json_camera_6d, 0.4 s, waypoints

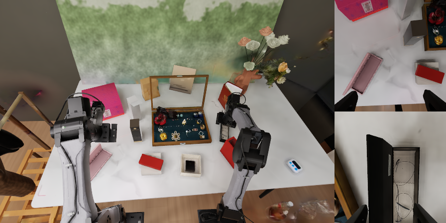R 341 70 981, 6 32 94, 97 22 -14, 63. L -259 89 652, -4 17 98, 100 -1 4, 92. Camera 879, 2 -63 -78
{"right": {"position": [0.341, 0.070, 0.981], "rotation": [0.253, -0.920, 0.298, 0.965, 0.220, -0.140], "gripper": 0.063}, "left": {"position": [-0.259, 0.089, 0.652], "rotation": [-0.013, -0.985, 0.174, 0.999, -0.006, 0.044], "gripper": 0.092}}

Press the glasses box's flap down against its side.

{"right": {"position": [0.371, 0.066, 0.964], "rotation": [0.253, -0.885, 0.391, 0.967, 0.216, -0.136], "gripper": 0.049}, "left": {"position": [-0.259, 0.089, 0.651], "rotation": [-0.013, -0.985, 0.174, 0.999, -0.006, 0.044], "gripper": 0.092}}
